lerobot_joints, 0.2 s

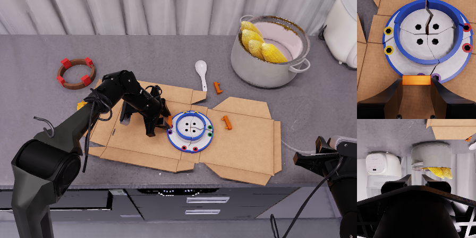R joints -15 33 -31 8 27 -8, 230 -347 202, 90 -19 -40, 21 98 1, 17. L joints -23 123 -100 -29 63 -97, 397 24 41, 1 -49 -87, -99 9 -6, 37. Camera -8 -2 711, 52 -2 -85, -3 -100 0
{"right_j1.pos": -14.7, "right_j2.pos": 33.4, "right_j3.pos": -31.3, "right_j4.pos": 7.5, "right_j5.pos": 27.3, "right_j6.pos": -7.6, "right_grip.pos": 20, "left_j1.pos": -22.7, "left_j2.pos": 123.0, "left_j3.pos": -100.0, "left_j4.pos": -29.1, "left_j5.pos": 62.8, "left_j6.pos": -96.7, "left_grip.pos": 43}

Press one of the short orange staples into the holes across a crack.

{"right_j1.pos": -14.7, "right_j2.pos": 33.4, "right_j3.pos": -31.3, "right_j4.pos": 7.5, "right_j5.pos": 27.3, "right_j6.pos": -7.6, "right_grip.pos": 19, "left_j1.pos": -22.8, "left_j2.pos": 122.2, "left_j3.pos": -98.9, "left_j4.pos": -30.6, "left_j5.pos": 66.1, "left_j6.pos": -96.3, "left_grip.pos": 0}
